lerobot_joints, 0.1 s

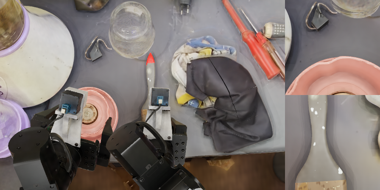R joints 34 86 30 -2 25 37, 293 -32 17, 62 -10 -78, -19 -98 -2, 58. L joints 4 73 23 6 20 17, 317 100 65, 70 -30 -65, -39 -92 1, 94. Camera 193 9 824, 19 -3 -98, -14 -99 0
{"right_j1.pos": 33.6, "right_j2.pos": 86.4, "right_j3.pos": 29.5, "right_j4.pos": -2.2, "right_j5.pos": 25.2, "right_j6.pos": 37.4, "right_grip.pos": 61, "left_j1.pos": 3.8, "left_j2.pos": 72.5, "left_j3.pos": 23.0, "left_j4.pos": 5.9, "left_j5.pos": 20.5, "left_j6.pos": 17.3, "left_grip.pos": 99}

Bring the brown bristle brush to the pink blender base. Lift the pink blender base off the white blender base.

{"right_j1.pos": 36.2, "right_j2.pos": 77.5, "right_j3.pos": 31.5, "right_j4.pos": -14.6, "right_j5.pos": 26.6, "right_j6.pos": 40.0, "right_grip.pos": 62, "left_j1.pos": 6.9, "left_j2.pos": 62.4, "left_j3.pos": 24.0, "left_j4.pos": -6.3, "left_j5.pos": 22.5, "left_j6.pos": 19.7, "left_grip.pos": 100}
